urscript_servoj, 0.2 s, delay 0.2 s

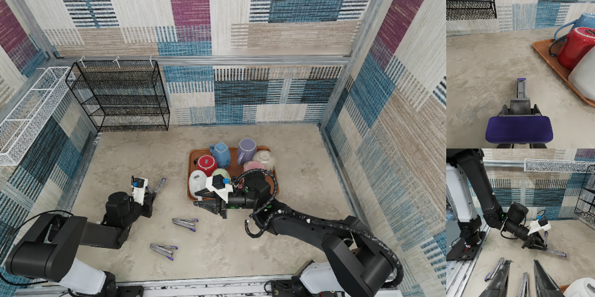R joints 36 78 34 38 -48 -5, 222 16 229, 9 99 -7, 100 -9 0, 28. L joints -8 89 14 48 13 3, 341 217 51, 82 -34 -45, -36 -93 6, 15. Camera -123 -58 883, 64 -1 -77, -3 -100 -2
servoj([0.6366, 1.3596, 0.5918, 0.6609, -0.8394, -0.0912]) # right
rq_move(178) # right
servoj([-0.1428, 1.5568, 0.2513, 0.8324, 0.2214, 0.0555]) # left
rq_move(212) # left

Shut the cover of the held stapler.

rq_move(176) # right
servoj([-0.1239, 1.2775, 0.2616, 0.4818, 0.5840, 0.2472]) # left
rq_move(255) # left
